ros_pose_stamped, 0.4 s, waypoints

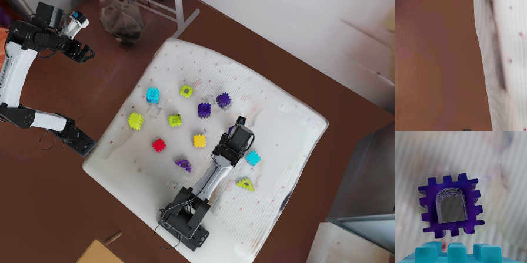R 377 -277 105, 50 15 -85, 27 -96 0, 49. L 274 352 315, 48 0 -87, -1 -100 0, 95. Camera 30 -353 1234, 25 18 -95, 60 -80 0
right_pose: {position: {x: 0.3770, y: -0.2767, z: 0.1054}, orientation: {x: -0.954, y: -0.132, z: -0.268, w: 0.039}}
right_gripper: {position: 0.0489}
left_pose: {position: {x: 0.2741, y: 0.3518, z: 0.3154}, orientation: {x: 0.968, y: -0.002, z: 0.250, w: 0.002}}
left_gripper: {position: 0.0946}

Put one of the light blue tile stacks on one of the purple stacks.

right_pose: {position: {x: 0.3949, y: -0.2676, z: 0.1070}, orientation: {x: -0.941, y: -0.170, z: -0.288, w: 0.054}}
right_gripper: {position: 0.0324}
left_pose: {position: {x: 0.2741, y: 0.3517, z: 0.3154}, orientation: {x: 0.968, y: -0.002, z: 0.250, w: 0.002}}
